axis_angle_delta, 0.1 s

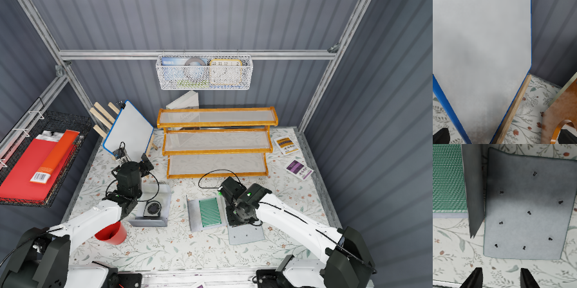R 188 -146 116, 14 3 -99, 16 -99 -1, 34. L 407 269 191, 92 29 -28, 35 -91 21, 92. Camera -79 -46 880, 63 -3 -77, -3 -100 1

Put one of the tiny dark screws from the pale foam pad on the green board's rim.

right position: -2.6 -2.6 -4.7; rotation: 0.35 0.88 0.32 6.2; gripper: 1.8
